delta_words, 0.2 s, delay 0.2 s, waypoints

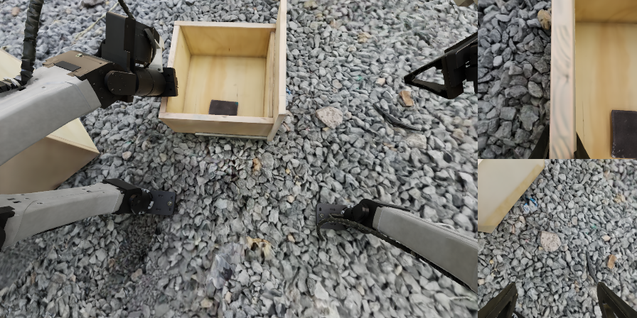R 311 276 212, -21 87 44, 84 -7 53, 80. L -214 448 311, 6 85 53, 100 -4 -5, 19. Camera 557, -5 98 20, 100 5 0

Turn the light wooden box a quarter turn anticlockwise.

R right 6 down 1 away 3 cw 1 tipright 1 open 1 L right 14 down 2 away 12 tipaway 5 cw 5 tipleft 3 close 19
